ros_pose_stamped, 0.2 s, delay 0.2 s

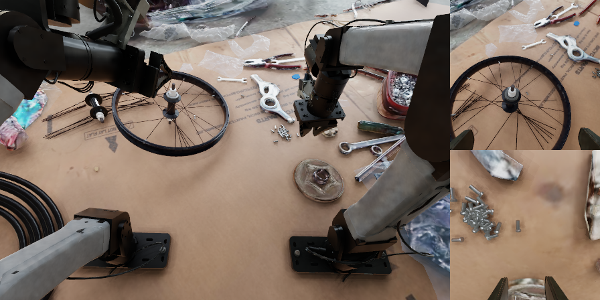R 287 -202 57, -3 -2 -100, 12 -99 2, 33. L 275 160 264, 69 -32 -65, -42 -91 -1, 91. Camera -83 5 549, 53 2 -85, 2 -100 -1
right_pose: {position: {x: 0.2869, y: -0.2020, z: 0.0570}, orientation: {x: 0.998, y: 0.060, z: -0.014, w: 0.010}}
right_gripper: {position: 0.0329}
left_pose: {position: {x: 0.2747, y: 0.1603, z: 0.2643}, orientation: {x: 0.885, y: -0.198, z: 0.411, w: 0.088}}
left_gripper: {position: 0.0912}

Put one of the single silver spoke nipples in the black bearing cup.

right_pose: {position: {x: 0.3122, y: -0.1920, z: 0.0349}, orientation: {x: 0.998, y: 0.060, z: 0.016, w: 0.001}}
right_gripper: {position: 0.0184}
left_pose: {position: {x: 0.2746, y: 0.1601, z: 0.2644}, orientation: {x: 0.885, y: -0.198, z: 0.411, w: 0.089}}
left_gripper: {position: 0.0922}
